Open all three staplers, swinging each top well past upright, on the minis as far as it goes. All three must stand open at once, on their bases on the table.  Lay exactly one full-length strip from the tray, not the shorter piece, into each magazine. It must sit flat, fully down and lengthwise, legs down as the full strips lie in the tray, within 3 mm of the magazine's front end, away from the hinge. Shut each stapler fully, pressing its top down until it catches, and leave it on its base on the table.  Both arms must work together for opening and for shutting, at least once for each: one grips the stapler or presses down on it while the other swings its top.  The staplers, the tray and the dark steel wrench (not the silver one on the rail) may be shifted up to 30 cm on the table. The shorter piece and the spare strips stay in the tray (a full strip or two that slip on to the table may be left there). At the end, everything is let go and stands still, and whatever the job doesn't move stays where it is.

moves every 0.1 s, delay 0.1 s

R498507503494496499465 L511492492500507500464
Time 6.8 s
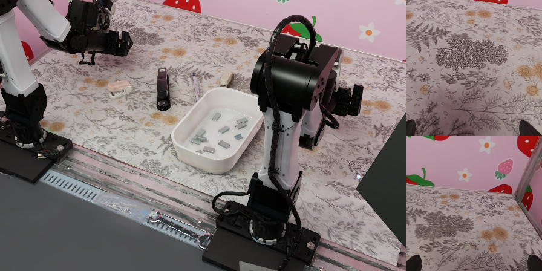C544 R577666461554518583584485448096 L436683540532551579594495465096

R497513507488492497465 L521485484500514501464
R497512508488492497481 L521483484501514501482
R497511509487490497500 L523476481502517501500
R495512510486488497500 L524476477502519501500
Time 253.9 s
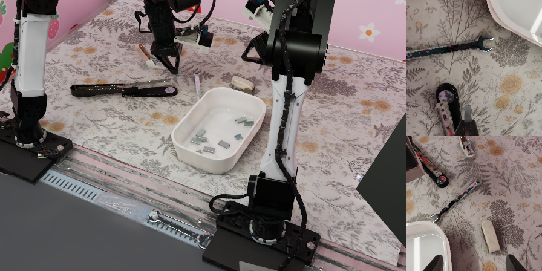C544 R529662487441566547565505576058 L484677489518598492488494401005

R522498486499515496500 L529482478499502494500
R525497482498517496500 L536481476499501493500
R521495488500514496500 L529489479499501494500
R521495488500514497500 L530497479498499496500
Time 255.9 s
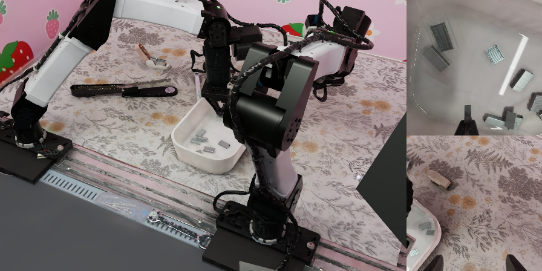C544 R557657454493568573600502507058 L510691461505600497477498403005

R519505487503517498500 L500526499
R518507485503517498500 L499527499
R516504490503514497500 L498526498501500503500
R515503493503512497500 L497523498501500503500
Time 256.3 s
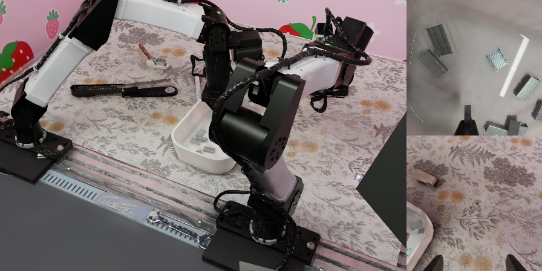C544 R559659450502568574600502496058 L511693462506600497477498403005

R514503494503511497500 L497520498501500503500
R514504493502510497500 L497519498501500503500
R513503494502510497500 L498517498501499503500
R513502494503509497500 L497517498501499504500
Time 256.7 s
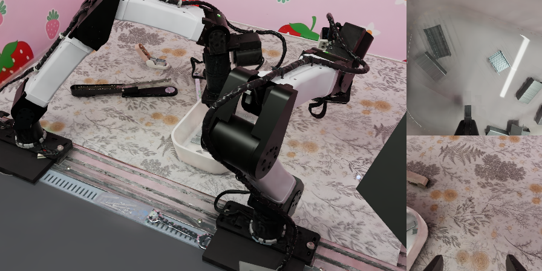C544 R561659447507567574599502488058 L511694462507600497477498403005

R512503494503509497500 L497515498501499504500
R511503495503508497500 L497511498
R509502498502507497500 L499504499
R509501501502505497500
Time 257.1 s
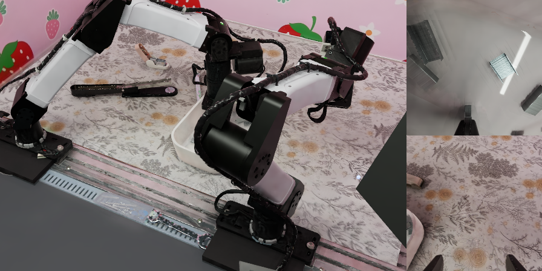C544 R562660445511566574599502483058 L510699461503600498477499403005

R509501501502505497500
R508501502502504497500
R508502501502504497500
R507501501501503498500
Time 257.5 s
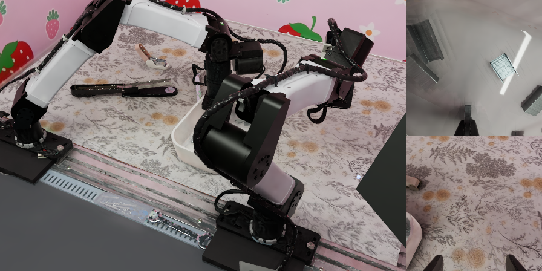C544 R563660445513566574598502481058 L510699461503600498478499403005

R505499501501502498500
R503498501
R501499501
hold
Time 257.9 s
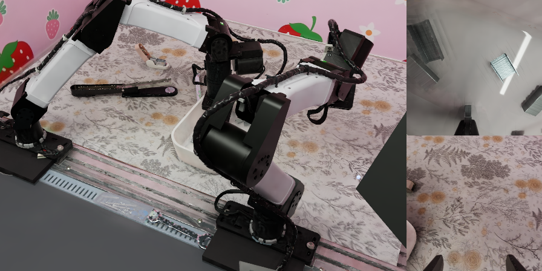C544 R565660445516565574598500479058 L510699461503600498478499403005

hold
hold
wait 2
L501500500500501499514
L501500500500501499514
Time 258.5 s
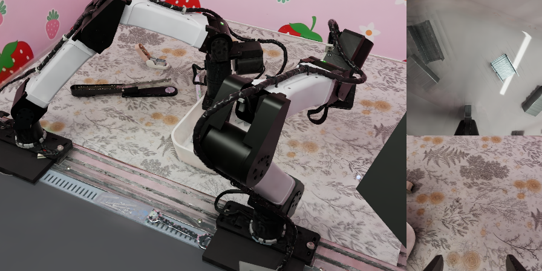C544 R565660445517565574598500478058 L511699461503600498478499403008

L501493500500501498508
L502487500500500497500
L506480501501495493500
L509473502503490489500
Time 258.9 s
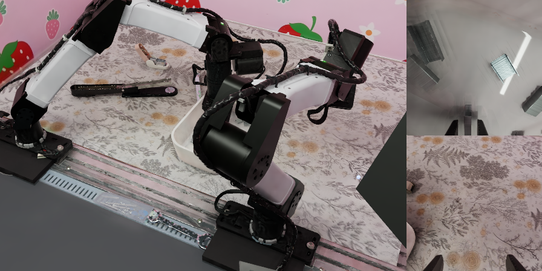C544 R565660445517565574598500478058 L511699461503600498478499402018

L512469504504485485500
L513465505505481482500
L516464506505479480500
L517465506504478480500
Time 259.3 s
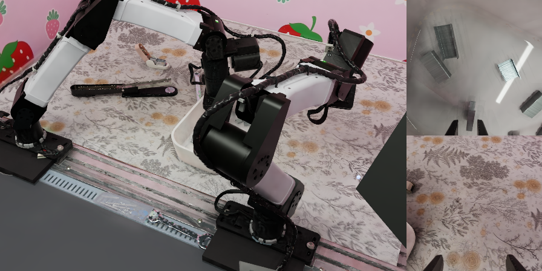C544 R565660445517565574598500478058 L512695462511599502491503400018

L517468507504477480500
L517469507503477479500
L516469507502477479500
L517468507502477478500
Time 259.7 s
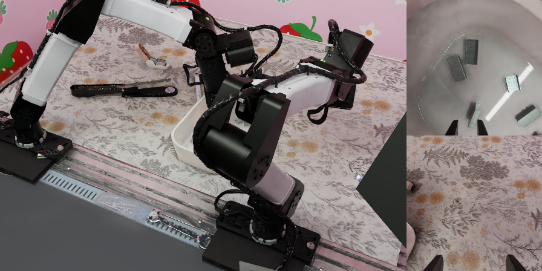C544 R565660445517565574598500478058 L514692463523597508512505401018

L519473508501477477500
L520478509501477477500
L519487509501483481500
L518491509501488484500
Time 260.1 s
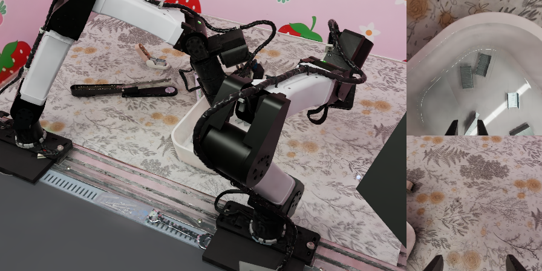C544 R565660445517565574598500478058 L516691464533593513532502405018

L517492509502493487500
L514494508502495490500
L511495507502497492500
L509499505502498494500
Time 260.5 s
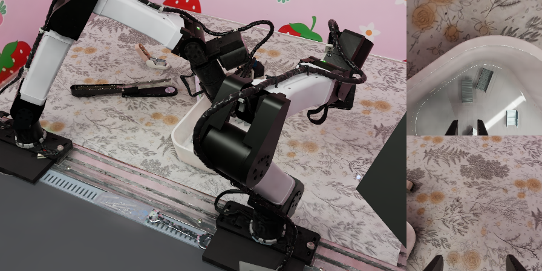C544 R565660445517565574598500478058 L519691465540591515538499407018

L506503505502498496500
L506505505502498496500
L505507505502499497500
L504505505502499497500
